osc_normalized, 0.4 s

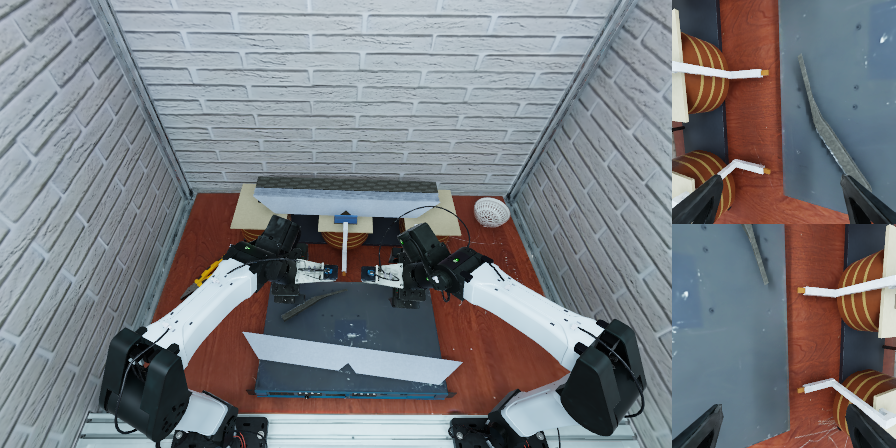R 300 -83 164, 40 30 -86, 91 -4 41, 87. L 309 137 161, 37 -32 -87, -91 4 -40, 87. Camera -118 64 890, 63 -1 -78, 0 -100 1

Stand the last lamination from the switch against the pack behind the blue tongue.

[-0.274, 0.006, -0.088, 0.024, 0.185, -0.027, -0.78, -0.247, -0.010, -0.086, 0.004, 0.176, -0.027, -0.77]
